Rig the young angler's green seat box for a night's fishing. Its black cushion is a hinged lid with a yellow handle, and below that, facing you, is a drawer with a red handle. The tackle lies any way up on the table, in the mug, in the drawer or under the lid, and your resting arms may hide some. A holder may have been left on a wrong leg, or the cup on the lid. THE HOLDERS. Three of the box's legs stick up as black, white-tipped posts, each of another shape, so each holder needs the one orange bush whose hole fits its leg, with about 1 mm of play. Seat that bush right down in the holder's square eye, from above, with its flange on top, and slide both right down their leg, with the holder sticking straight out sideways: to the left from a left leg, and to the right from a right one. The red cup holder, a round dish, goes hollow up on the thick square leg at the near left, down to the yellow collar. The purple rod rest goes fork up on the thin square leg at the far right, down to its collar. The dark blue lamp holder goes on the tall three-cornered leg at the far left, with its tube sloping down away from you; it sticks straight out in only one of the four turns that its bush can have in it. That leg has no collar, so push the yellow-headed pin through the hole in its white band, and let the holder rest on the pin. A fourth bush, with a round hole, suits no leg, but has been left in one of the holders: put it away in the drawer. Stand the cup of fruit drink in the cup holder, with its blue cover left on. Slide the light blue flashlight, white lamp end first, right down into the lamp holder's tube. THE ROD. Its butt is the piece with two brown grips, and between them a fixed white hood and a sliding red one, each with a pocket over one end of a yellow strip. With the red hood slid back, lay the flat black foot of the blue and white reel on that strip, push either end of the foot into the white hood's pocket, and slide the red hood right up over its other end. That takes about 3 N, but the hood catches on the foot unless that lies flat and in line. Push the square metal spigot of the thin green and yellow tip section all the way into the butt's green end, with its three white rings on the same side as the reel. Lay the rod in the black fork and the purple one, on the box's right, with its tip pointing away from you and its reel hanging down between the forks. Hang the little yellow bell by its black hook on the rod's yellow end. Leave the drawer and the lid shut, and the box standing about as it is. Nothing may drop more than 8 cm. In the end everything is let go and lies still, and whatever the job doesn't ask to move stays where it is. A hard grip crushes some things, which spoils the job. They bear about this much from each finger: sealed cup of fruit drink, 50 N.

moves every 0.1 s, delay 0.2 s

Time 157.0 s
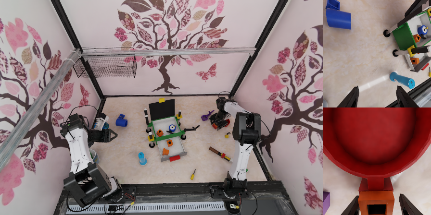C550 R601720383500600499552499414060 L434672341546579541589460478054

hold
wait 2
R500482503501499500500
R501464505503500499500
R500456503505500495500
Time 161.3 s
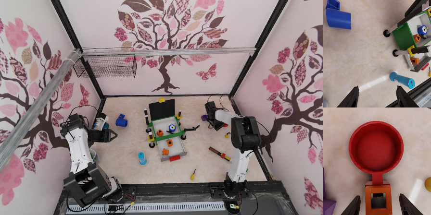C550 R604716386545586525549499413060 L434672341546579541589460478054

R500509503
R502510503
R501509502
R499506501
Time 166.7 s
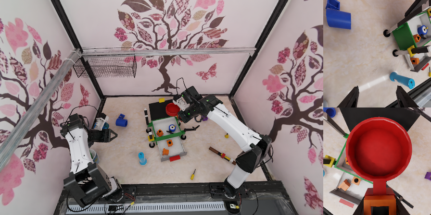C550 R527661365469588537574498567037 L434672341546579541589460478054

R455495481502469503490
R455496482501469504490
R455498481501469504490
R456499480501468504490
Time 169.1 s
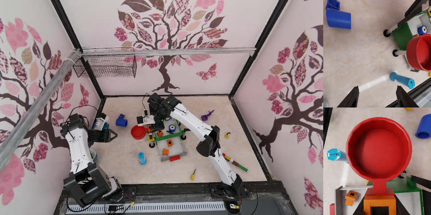C550 R483676352453588492477496597037 L434672341546579541589460478054

R495494488496497503490
R497495489497498502490
R497492492499498503490
R498492496
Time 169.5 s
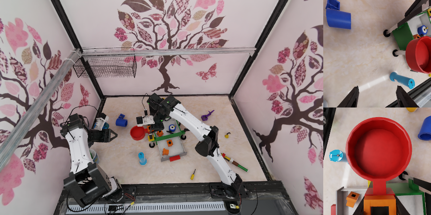C550 R482676351452587489475499597037 L434672341546579541589460478054

R500493499
R501493500
R501493501
R501493501
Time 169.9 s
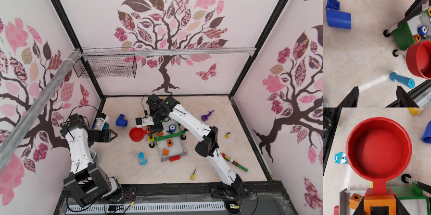C550 R481676349452586487474500597037 L434672341546579541589460478054

R501493502
R500494502
R500496502
hold
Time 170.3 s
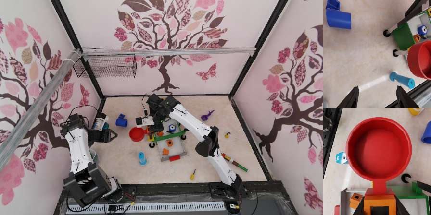C550 R482675349451586487474500597037 L434672341546579541589460478054

R500501502
hold
hold
hold
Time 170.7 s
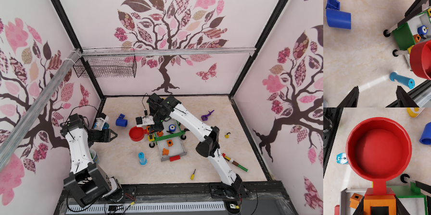C550 R482674349450586487474499597037 L434672341546579541589460478054

hold
R501503500502501500490
R501505500503501500490
R501507501503501501490
R497506504504501502490
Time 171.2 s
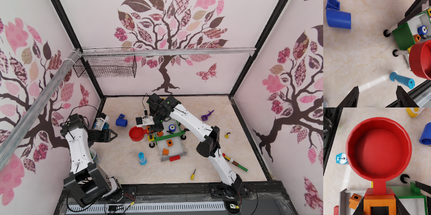C550 R482675349451586487474499597037 L434672341546579541589460478054

R497505506504501502490
R499504508503501501490
R499502504
R500501501
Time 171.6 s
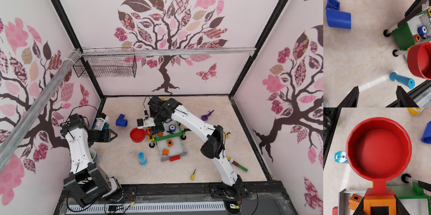C550 R483677348450586488474498597037 L434672341546579541589460478054

R497502500
R495502503501502499490
R496505503500502498490
R498509502499502496490
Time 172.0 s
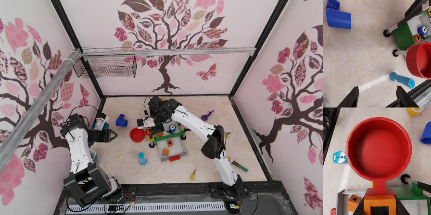C550 R482677349449585489474497596037 L434672341546579541589460478054

R501514504498502495490
R504517507497502495490
R506515509498502496490
R507514509499502496490
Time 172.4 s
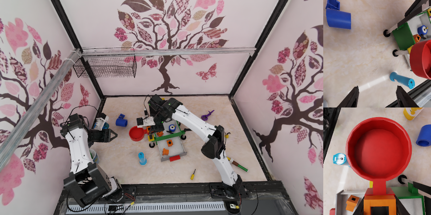C550 R482675349447585491474494596037 L434672341546579541589460478054

R506514508499502497490
R506513506499502497490
R501513504499502497490
R496508503
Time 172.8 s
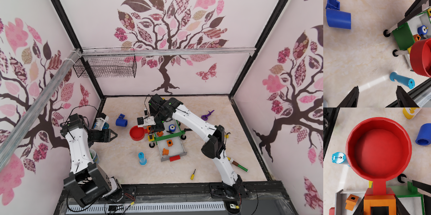C550 R482676350448585491475495597037 L434672341546579541589460478054

R494505503
R495506504
R496506505
R497510501499501498490
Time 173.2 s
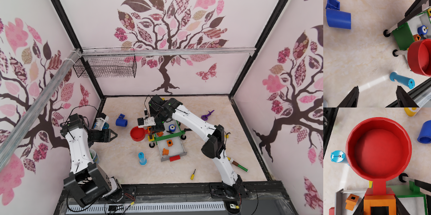C550 R483676350448585491475495597037 L434672341546579541589460478054

R497512498498500497490
R497514496497499497490
R497514495497499497490
R497514495497499496490
R498514496497500496490
R498514497497500497490
R498514498497500497490
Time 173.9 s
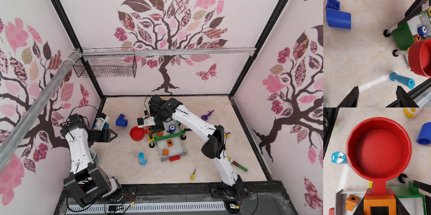C550 R482676350448585491474495597037 L434672341546579541589460478054

R498514498497500497490
R498513498497500497490
R499512499497500497490
R499508499
R500502500
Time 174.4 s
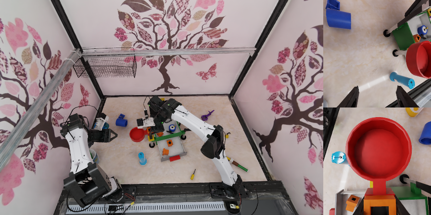C550 R482678349449586489474497596037 L434672341546579541589460478054

R500497501
R500496501
R500497501
hold
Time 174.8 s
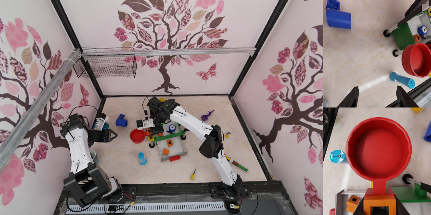C550 R482680349451586488474499596037 L434672341546579541589460478054

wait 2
R500499501502501502490
R499499501503501503490
R499502501503500503490
R499496502504500503490
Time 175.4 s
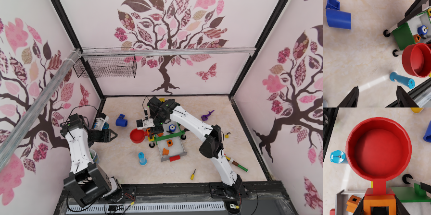C550 R482680349451586488474499596037 L434672341546579541589460478054

R499490501504500504490
R499489501504500504490
R499492501504500504490
R500493501504500503490
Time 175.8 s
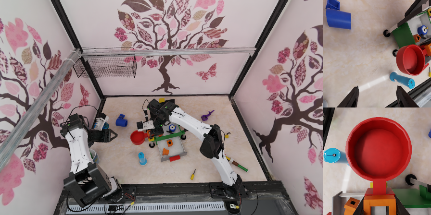C550 R482685349452587487474500597037 L434672341546579541589460478054

R500495501504500503490
R500495501504500503490
R500493501504500503490
R499493501504500503490
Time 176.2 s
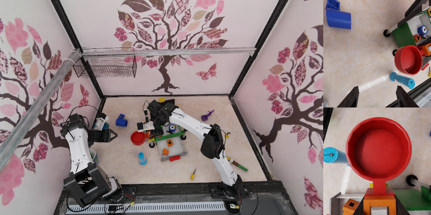C550 R482687349452587487474500597037 L434672341546579541589460478054

R500493501504500503490
R500493501504501503490
R500494501504501503490
R500494501504501503490
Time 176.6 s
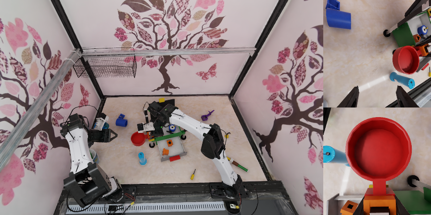C550 R482690349452587487474500597037 L434672341546579541589460478054

R500492501504500503490
R500493501504500503490
R500494501504500503490
R500494501503500502490
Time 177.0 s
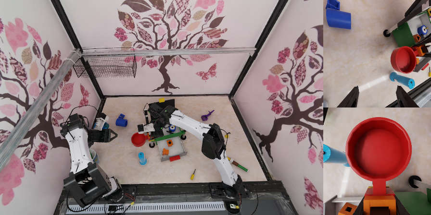C550 R482692349451586487475500597037 L434672341546579541589460478054

R500495501503500502490
R500496500503500502490
R500497500503500502490
R500500501503500502490
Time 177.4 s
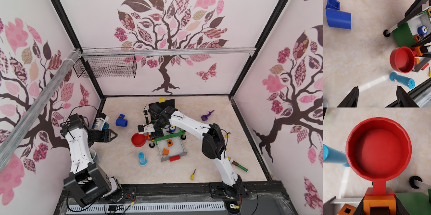C550 R482693349451586487475500597037 L434672341546579541589460478054

R500503501503500501490
R500504501
R500504501
R500504501
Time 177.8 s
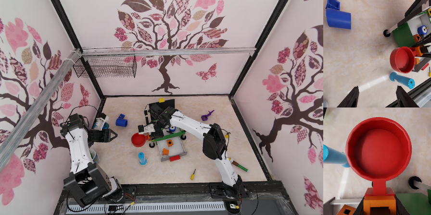C550 R481693349450586488475498597037 L434672341546579541589460478054

R500500500500500500490
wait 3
R500500500500500500529
R500500500500500500529
R500500500500500500525
hold
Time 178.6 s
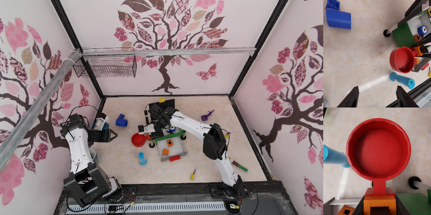C550 R481693349449585489475498597051 L434672341546579541589460478054

hold
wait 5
R510483504501500501500
R519466510502501503500
R524454510502501503500
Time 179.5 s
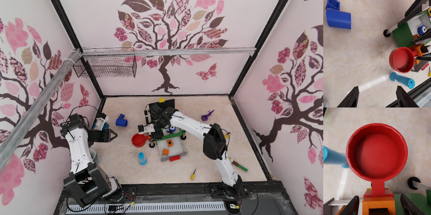C550 R481693349449585489475498597064 L434672341546579541589460478054

R527442510503500504500
R525436496504504500500
R523438480502508494500
R529463470501512490500
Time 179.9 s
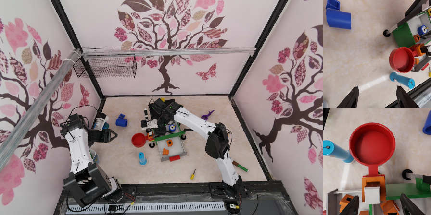C550 R487684352448585490477497597064 L434672341546579541589460478054

R534486466501514488500
R538506468500515487500
R534517478501516489491
R526523486504515492491
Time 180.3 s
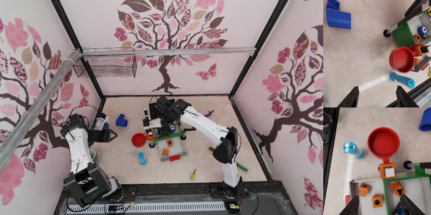C550 R494673343454588494485499599064 L434672341546579541589460478054

R523527488505514493495
R515528493505513495500
R507526499506511497500
R502524504506509499500
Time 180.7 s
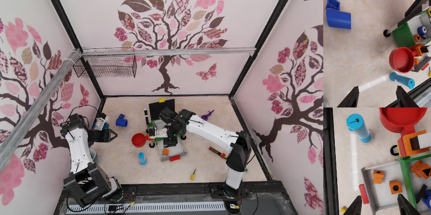C550 R505683334465594496497503600056 L434672341546579541589460478054

R501520505505508499500
R500512506505506500500
R497508506505504501500
R496507506505503501500
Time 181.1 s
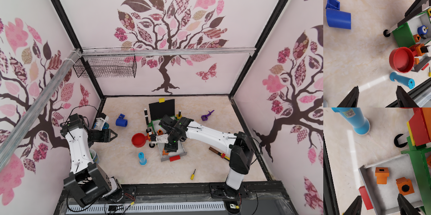C550 R507692332470595499505503600056 L434672341546579541589460478054

R497508505504502500500
R497508505504501500500
R498510505503501499500
R498512504503501498500
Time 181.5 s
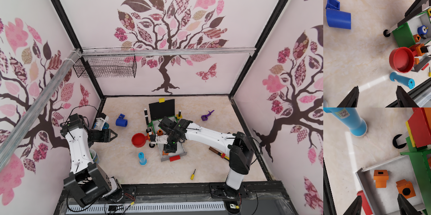C550 R506694333469595501507501600056 L434672341546579541589460478054

R498514503502501498500
R499514503502500497500
R501514503501500497500
R501512504501501497500
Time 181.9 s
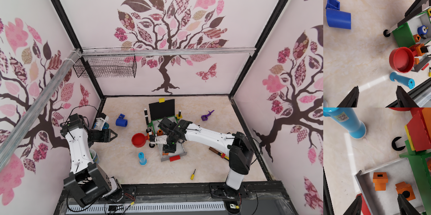C550 R505695333468595502508500600056 L434672341546579541589460478054

R502510503
R502509503
R502509503502500498500
R502508503
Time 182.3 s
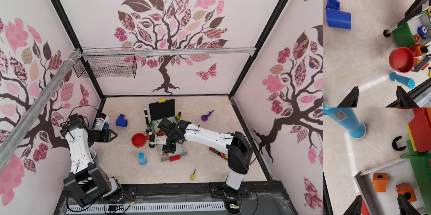C550 R504696333468595502508500600056 L434672341546579541589460478054

R501505502
R500502502
hold
hold
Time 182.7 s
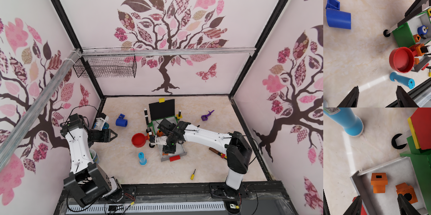C550 R505699334470595503508499600056 L434672341546579541589460478054

hold
hold
R497511499
R494519499499500499500
R494520499
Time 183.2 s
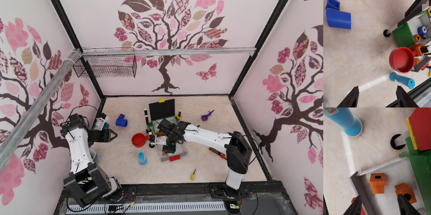C550 R505699334470595504508498600056 L434672341546579541589460478054

R493518500
R493514501
R493511502
R494511502
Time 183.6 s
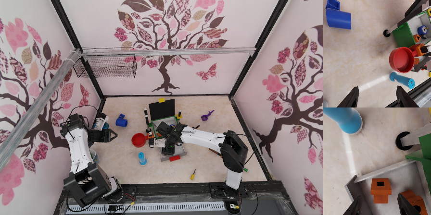C550 R504705333472596502507500600056 L434672341546579541589460478054

R495509502
R496505502
R496505502
R496506501
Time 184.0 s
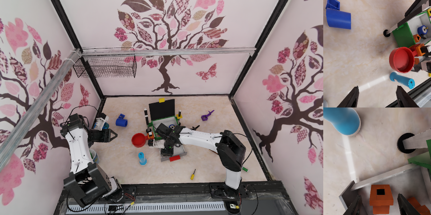C550 R502709333471596503507499600056 L434672341546579541589460478054

R496508501
R497508501
R498505501
R499502501
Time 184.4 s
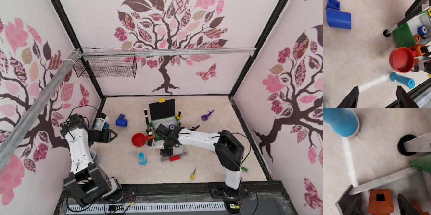C550 R501711334471596503507499600056 L434672341546579541589460478054

hold
hold
R500500500499501499460
R500500500499501499460
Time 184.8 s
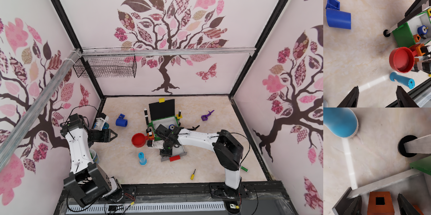C550 R501712334470595503507499600056 L434672341546579541589460478054

R500500500500501499463
R500500500500501500467
R500500500500501500467
R500500500499500500467
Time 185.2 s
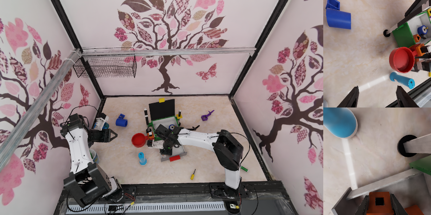C550 R501712334471596503508499600033 L434672341546579541589460478054

hold
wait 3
R499482500500500501490
R498464501501500502490
R498451501502500503490
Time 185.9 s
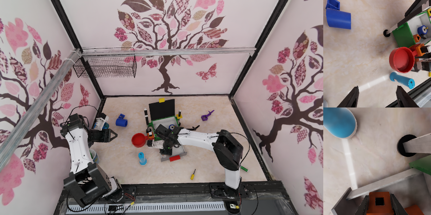C550 R501712334471596503508499600033 L434672341546579541589460478054

R499444500502500504490
R512451492501506502490
R524457485500512500490
R536465486500519500490
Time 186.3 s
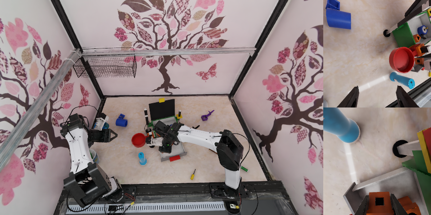C550 R500704335471596503508499600033 L434672341546579541589460478054

R545473490500523500490
R539482495501520500490
R539486504501518501490
R541489512502517501490
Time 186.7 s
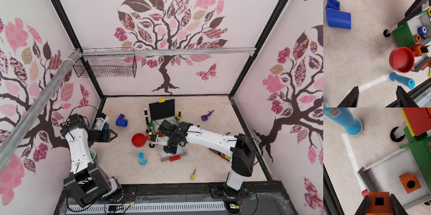C550 R509694330473596506523501597033 L434672341546579541589460478054

R548490516503518501490
R538489512504514502490
R535489513504512503490
R537492516505512503490
